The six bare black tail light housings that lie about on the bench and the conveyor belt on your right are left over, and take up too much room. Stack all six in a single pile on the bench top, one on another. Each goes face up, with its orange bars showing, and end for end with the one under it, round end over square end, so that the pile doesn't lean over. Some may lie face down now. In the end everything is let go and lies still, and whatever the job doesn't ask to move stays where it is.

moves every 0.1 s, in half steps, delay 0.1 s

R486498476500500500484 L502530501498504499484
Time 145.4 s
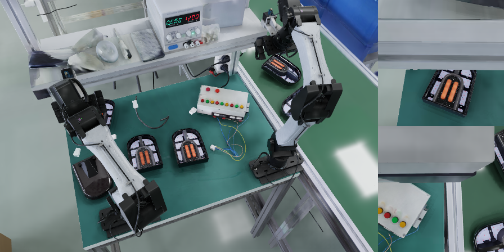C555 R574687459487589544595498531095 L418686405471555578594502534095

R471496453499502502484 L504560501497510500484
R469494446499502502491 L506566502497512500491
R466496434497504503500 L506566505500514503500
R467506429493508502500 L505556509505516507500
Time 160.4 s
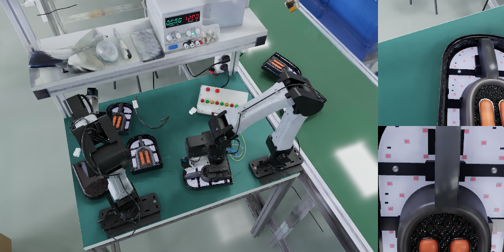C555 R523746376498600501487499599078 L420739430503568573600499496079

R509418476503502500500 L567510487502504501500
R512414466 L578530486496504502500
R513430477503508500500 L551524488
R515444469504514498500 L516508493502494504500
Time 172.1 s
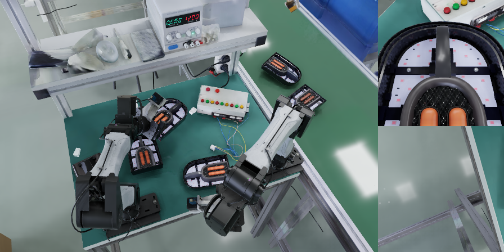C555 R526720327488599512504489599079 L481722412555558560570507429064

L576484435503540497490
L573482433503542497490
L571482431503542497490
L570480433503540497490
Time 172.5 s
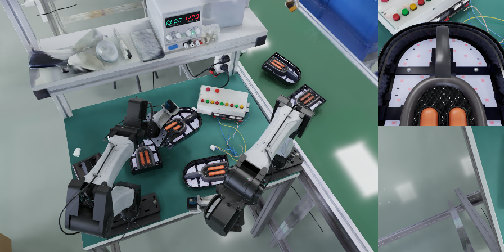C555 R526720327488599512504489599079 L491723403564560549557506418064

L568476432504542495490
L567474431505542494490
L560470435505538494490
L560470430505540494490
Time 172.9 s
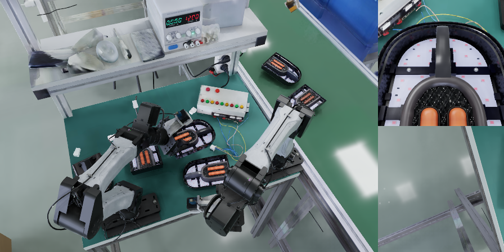C555 R526720327488599512504489599079 L501724393571562534540504409064

L552470429502538494490
L549468434502534494490
L536466452505526494490
L528474466505520494490
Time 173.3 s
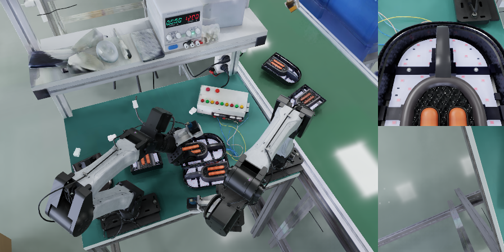C555 R526720327488599512504489599079 L509725380575564517521501402064

L518482478505514494490
L517488483504512495490
L514494483504510495490
L513498484503510497490
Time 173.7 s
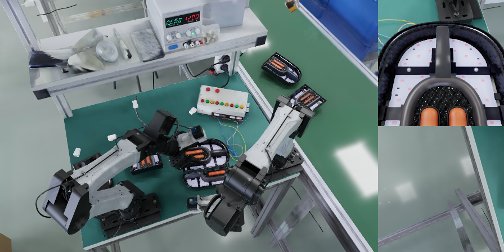C555 R526720327488599512504489599079 L510725377575565513517500401064

L511502486503508497490
L510504488503508497490
L510504488503508497490
L512502489501506496490
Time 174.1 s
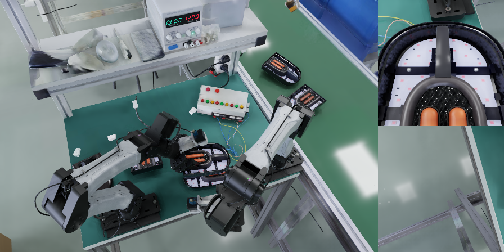C555 R526720327488599512504489599079 L511727375574566510514499401064

L512496494504506495490
L511490499503504493490
L512486502506504492490
L512486502506504492490
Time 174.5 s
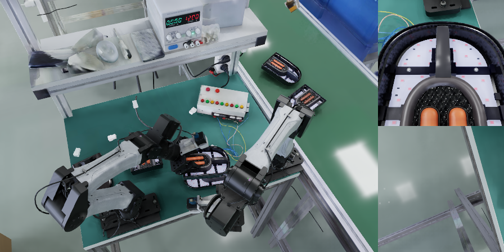C555 R526720327488599512504489599079 L511729374573567509513498401064

L510486500506504492490
L510486500505504491490
L510486500505504491490
L510486500505504491490
L510484500505504491490
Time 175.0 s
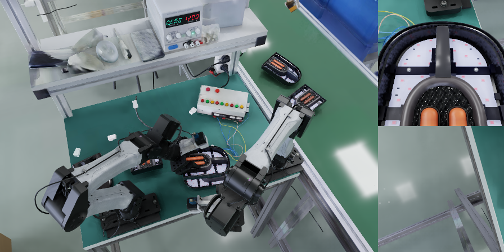C555 R526720327488599512504489599079 L511729374573567509513499401064

L510484500505504491490
L510484500505504491490
L510484500505504491490
L510484500505504491490
L510484500505504491490
L510486498503504493490
L507490495502504494490
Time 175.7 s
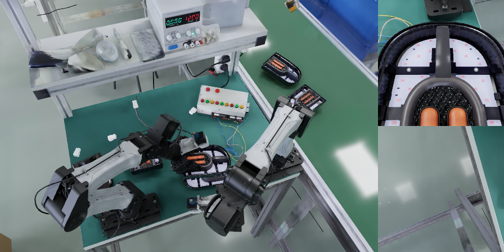C555 R526720327488599512504489599079 L512728375575566510513500401064

L504492495
L504494495
L504494495
L504494495
L504494495
L504494495
L503494497
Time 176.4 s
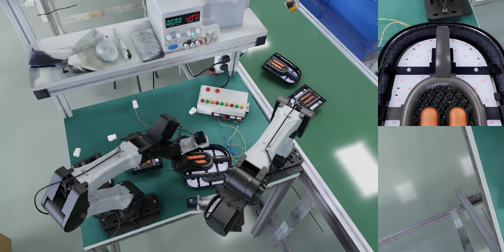C555 R526720327488599512504489599079 L512728375575565510513500401064

L503496497
L501496498
L501496498
hold
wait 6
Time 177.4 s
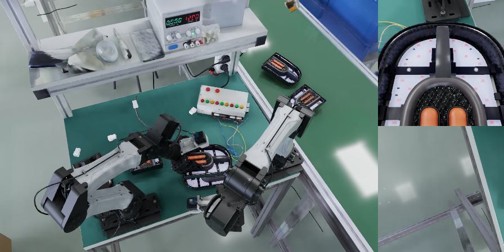C555 R526720327488599512504489599079 L512727374576564509512500401064

hold
L500514497
L501526496
L499534494
L501532496
L502524501
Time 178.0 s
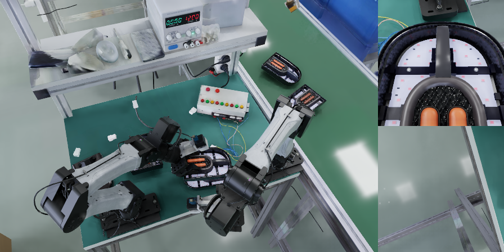C555 R526720327488599512504489599079 L512732373576565508511499401064

L503518503
L503512503
L502514504
L502516504
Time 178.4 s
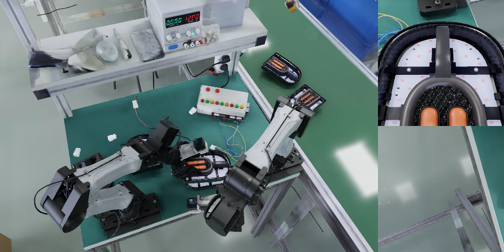C555 R526720327488599512504489599079 L512734373577564508511500401064

L499522504
L500520503
L499514504
L501510506
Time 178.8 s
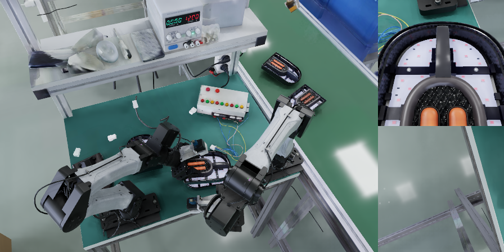C555 R526720327488599512504489599079 L512735373577563509510501401064

L499508504
L499510504
L499510502
L499510502499496504490
L499510502499496504490
L497510503499496504490
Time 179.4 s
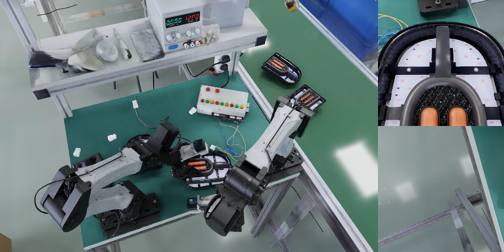C555 R526720327488599512504489599079 L513735372577563508510501401064

L495510506499496504490
L495510506499494504490
L495510506499496504490
L495510506499496504490
L495510506499496504490
L496510505499496504490
L494510508499496504490
L491508511499496504490
L492508509499496504490
L494508508
L495506506
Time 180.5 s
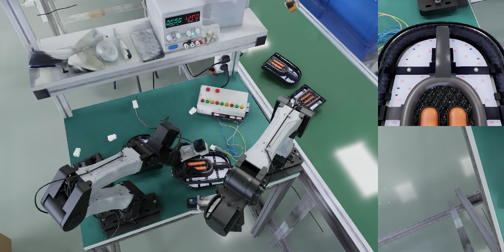C555 R526720327488599512504489599079 L512736373577563508511500401064

L495506506
L495506506
L495506506
L496504505
L496504505
L497502503
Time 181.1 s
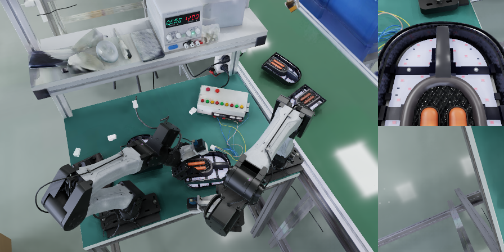C555 R526720327488599512504489599079 L512736373576564508511500401063

L497502503
L497502503
L497502503
L497502503
L497502503
L497502503
L497502503
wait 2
L497508503
L499514502
L499514502502500501514
L499512502502500501508
L499508502503500500507
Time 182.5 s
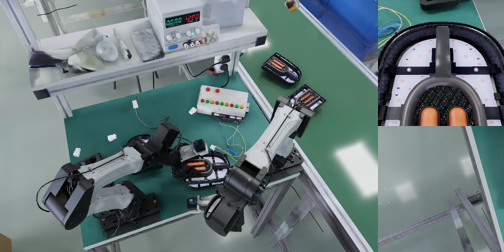C555 R526720327488599512504489599079 L512737373576564508511500401068

L497512497
L495514496
L494516495
L492516494
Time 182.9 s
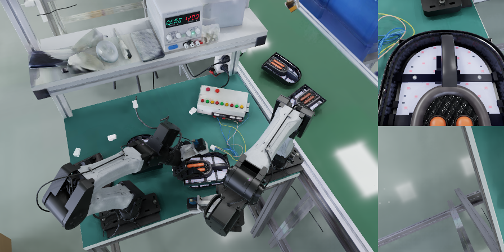C555 R526720327488599512504489599079 L513736374577563510511502401072

L492486494
L494456495
L494446495
L476442501492490507500
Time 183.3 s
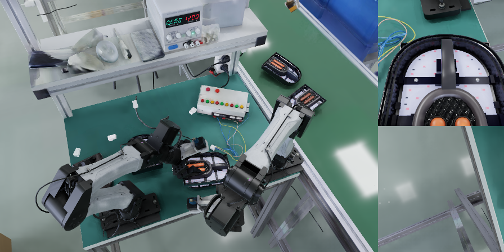C555 R526720327488599512504489599079 L513732375578562510511503401072

L453454501483480512500
L428484503475468518507
L418506503470460522507
L409536498464456525505
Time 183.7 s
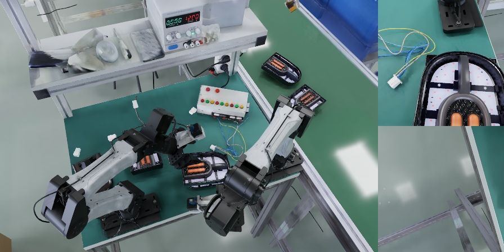C555 R526720327488599512504489599079 L508721379576563518521502402076

L409548495461454525500
L409546495463454524500
L413540493464454522500
L414536492465454521500
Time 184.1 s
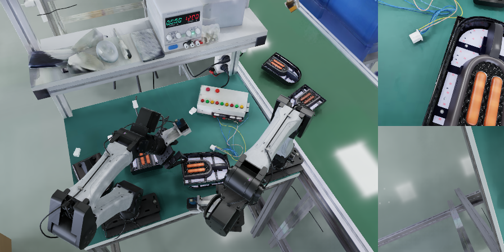C555 R526720327488599512504489599079 L494726382563573526547490412078

L415534490466454519500
L415530490469452519500
L417526492471452517500
R481502523500512500500 L424522489472454516500
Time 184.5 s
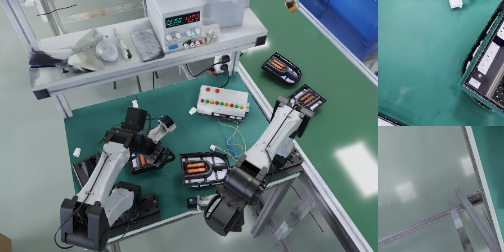C555 R526720327488599512504489599079 L483729384552580530565485426078

R461504545500524500500 L426520489473456514500
R456506552502528501500 L443520485476466511500
R450508565502534501500 L444518483476468511500
R451510566502534501500 L447518483476468511500
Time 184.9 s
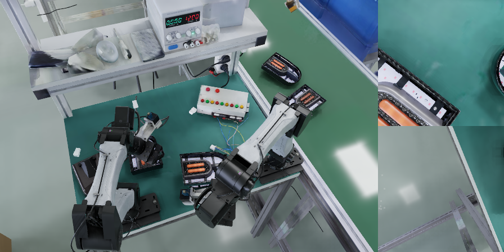C555 R520720333489599513515489598079 L471730386541584535581484444078

R453512567502534501500 L446518484477468510500
R448510571500536503500 L444516483477468510500
R446512572502538504500 L441516483477466510500
R449512569502538504500 L444514483477468510500
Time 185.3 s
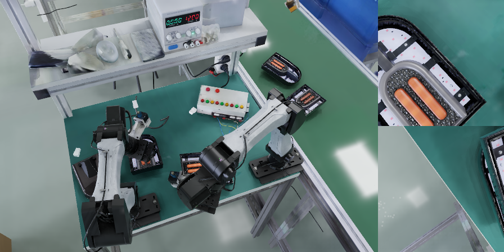C555 R513721342490599514530489595079 L464731387533588536589484458078

R448516571502538504500 L445516481477468510500
R446518572502538504500 L444516480475466508500
R448518571502536504500 L445514479477466507500
R443516570502538504500 L444514477477466507500
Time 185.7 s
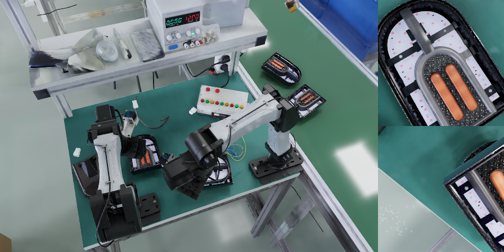C555 R505723353492598515548491587079 L455733388523591534596485475078

R439514569503538505500 L444514477477466507500
R437510565502536507500 L446512477478466505500
R433508564502536510500 L444512477478466505500
R431506563502538510500 L444512477478466505500
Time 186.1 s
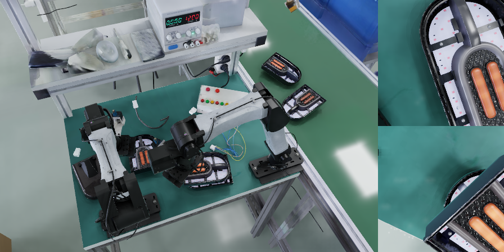C555 R495726364494598517565491575079 L444734388514594531599487495078

R428506560502538510500 L444512477478466505500
R430512561504538508500 L444512477478466505500
R434516565502540507500 L438510478479464506500
R440516565503538505500 L440510479482464506500
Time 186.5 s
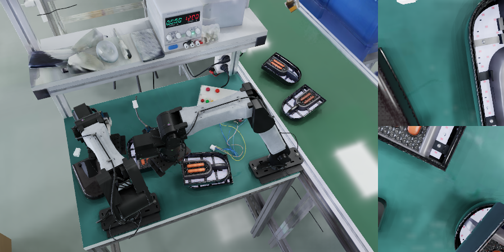C555 R485727372493598518577494564079 L435735387508596527599489511078

R444524566503540505500 L434508483484464507500
R450532565503540505500 L433506487487464507500
R458536561503538503500 L434504490488466508500
R468526546503528503500 L454504491489474507500
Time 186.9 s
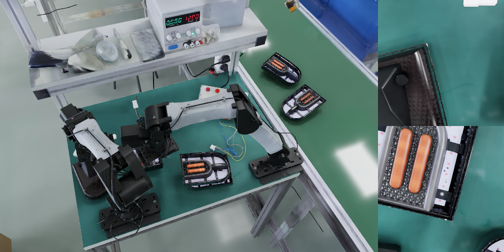C555 R476732381494598519587496549079 L425736386500597523596493529078

R471522539502524504500 L460504488491478505500
R477518535502522504500 L466504488490480502500
R475518534502522504500 L464506487490478502500
R478520531503520503500 L472506487490482502500
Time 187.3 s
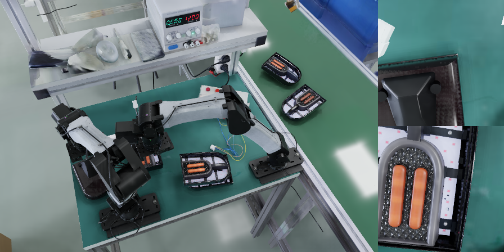C555 R472735386496598520592496539079 L417736387495597522592496538078

R482520532503518503500 L477506487492484501500
R486516527503516503500 L480504486492486501500
R487512526503514503500 L483504486492486501500
R485512524503512503500 L484504487490488500500
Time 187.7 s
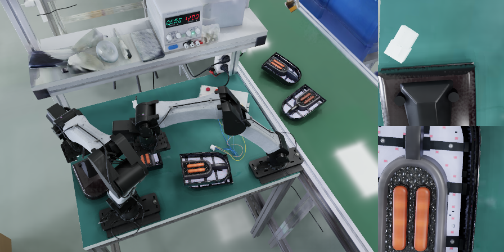C555 R469738388496598520595497532079 L413736387492597521590498544078

R484512526503512503500 L486506486490488500500
R487512526503512503500 L489506486491488498500
R491510521503510503500 L494506485491490498500
R495506516504508501500 L499506486491492498500
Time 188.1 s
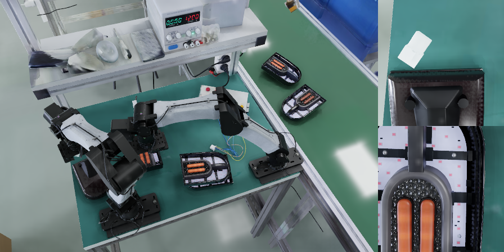C555 R468740390496598520596498529079 L410736387490597521588499547078

R496504515503506500500 L501506486491494498500
R497504513503506500500 L501506486491494498500
R500504513 L504506485491494498500
R501506514504504498500 L504506485491494498500
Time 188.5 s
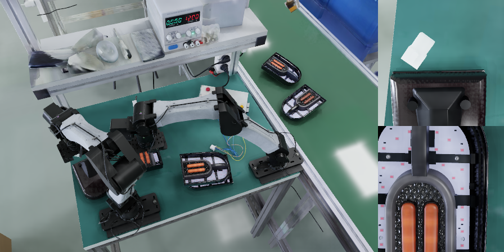C555 R467740390495598520596499528079 L410736387490597521588499548078

R501506514 L504506485491494498500
R501506514 L504506485493496497500
R503506513 L504506485493496497500
R501506514 L505506484493496497500
R501506511 L507506485493496497500
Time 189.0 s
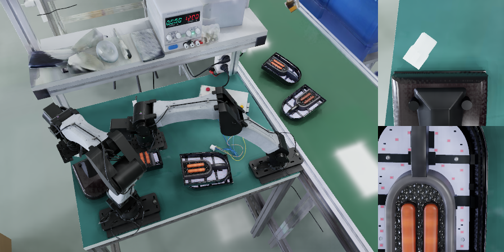C555 R467740391495598520596499528079 L410736387489597521587499549078

R501506511 L506506487493496497500
R502504510 L506506487493496497500
R502504510 L507506485493496497500
R501504511 L507506485493496497500
R502504510 L507506485493496497500
R502504510 L507506485493496497500
R502504510 L507506485493496497500
R502504510 L507506485493496497500
R502504510 L507506488493498497500
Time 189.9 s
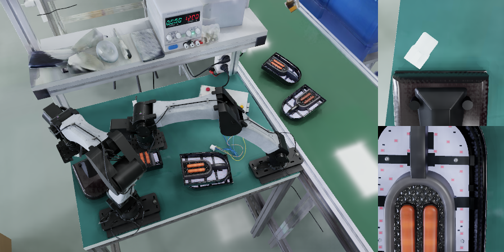C555 R467740391496598521596498528079 L410736387489597520587499549078

R502504510 L506504489493498497500
R502504510 L505504494
R502504507 L504504495
R502504504
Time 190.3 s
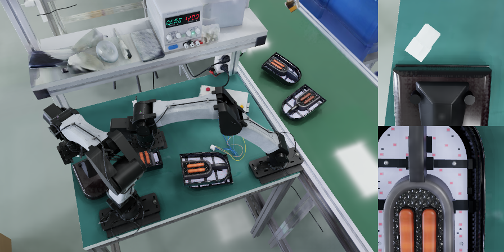C555 R467740392496598521596498527079 L410737386490598518586500550078

R502504501
R502504501
R502504501
R502504501
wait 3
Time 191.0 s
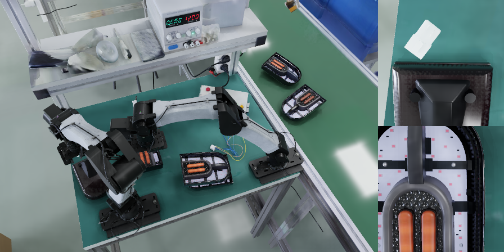C555 R467740392496598522596498527079 L410737385491598517586500550078

hold
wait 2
R483506499
R467510499500502503500
R463512498
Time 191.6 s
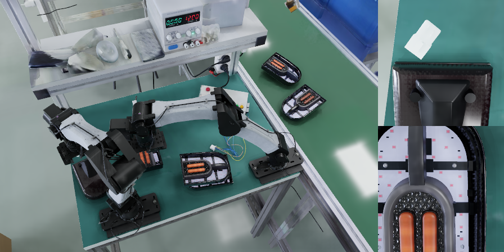C555 R465741392496598522596498526079 L410737385491598517586500550078

R484518497
R498518496
R504518495
R502520494
